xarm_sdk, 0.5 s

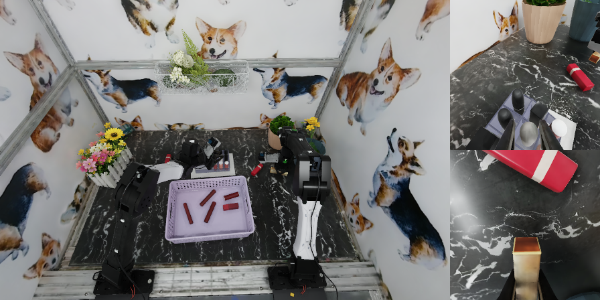R 440 -325 37, -1 4 -100, 96 -28 -2, 21. L 505 -37 89, 50 -78 -38, -84 -54 1, 26. Camera -129 -44 889, 64 -2 -77, -3 -100 0
right.set_servo_cartesian([439.5, -324.5, 37.2, -179.0, -1.8, 73.9])
right.set_gripper_position(191)
left.set_servo_cartesian([505.5, -37.1, 89.3, 178.9, -67.4, -56.1])
left.set_gripper_position(237)

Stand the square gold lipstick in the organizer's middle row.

right.set_servo_cartesian([439.0, -272.3, 94.2, -178.7, -18.4, 76.7])
right.set_gripper_position(90)
left.set_servo_cartesian([495.1, -39.5, 122.8, 173.1, -72.8, -58.9])
left.set_gripper_position(397)
